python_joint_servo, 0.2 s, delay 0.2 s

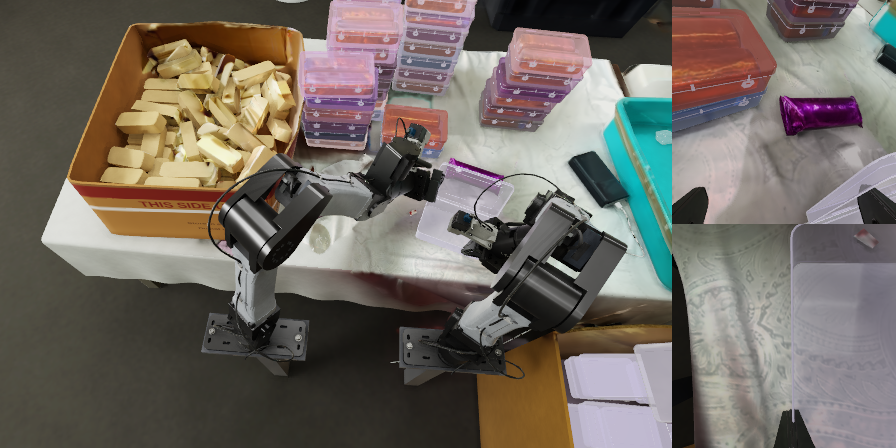R joints -34 87 42 -53 -30 -108, 209 -237 33, 19 49 -85, 95 -31 3, 2. L joints -42 104 54 19 1 -20, 367 -132 95, 63 -58 -52, -51 -81 30, 91. Camera -164 32 839, 46 2 -89, 7 -100 1
right.servo_j([-0.588, 1.525, 0.741, -0.925, -0.532, -1.887])
right.gripper.move(0.002)
left.servo_j([-0.725, 1.822, 0.939, 0.336, 0.019, -0.345])
left.gripper.move(0.091)

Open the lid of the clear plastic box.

right.gripper.move(0.024)
left.servo_j([-0.745, 1.688, 0.813, 0.310, -0.007, -0.355])
left.gripper.move(0.092)
